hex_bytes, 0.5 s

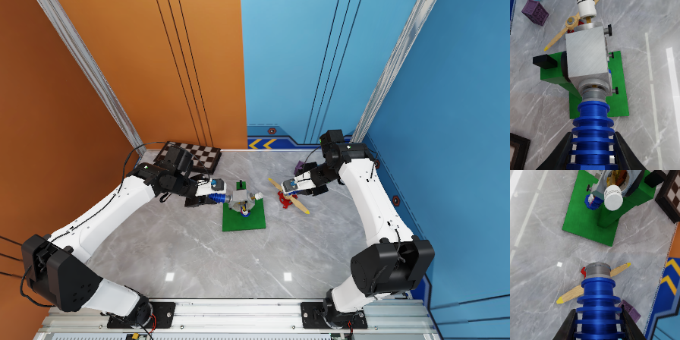R 142 562 394, -47 85 24, -32 -41 85, 40. L -149 594 376, 59 79 19, -2 25 -97, 39. Camera 796, -1 77 64, 100 1 0

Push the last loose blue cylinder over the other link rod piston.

800800800800800800FFF81F7FB8267E381580BFFF
